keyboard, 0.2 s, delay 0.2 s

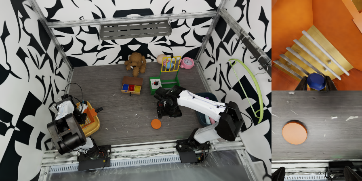R 179 810 348, 2 100 -4, 100 -2 8, 85. L -372 879 344, 0 100 0, 98 0 -19, 25. Camera 940, -2 83 56, 100 2 0

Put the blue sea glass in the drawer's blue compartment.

R> a9 f11 L> x4
